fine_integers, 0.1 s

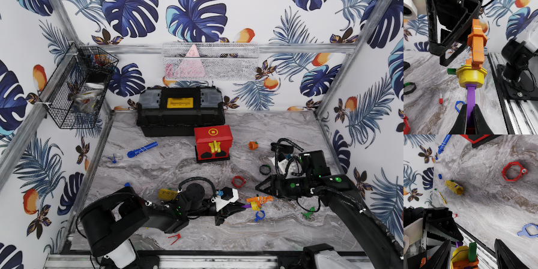R 209 -150 193, 23 73 -65, 14 -68 -72, 54. L 160 -74 156, 6 -99 -15, -100 -7 4, 9. Camera -122 54 900, 63 1 -78, 1 -100 0
20932,-15002,19276,-22971,-476,-3395,5433,16038,-7414,15632,13910,-12539,11405,853

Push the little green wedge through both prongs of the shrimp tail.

22614,-14026,19915,-23233,3222,-4730,5482,21233,-6208,15236,17607,-8138,11346,0
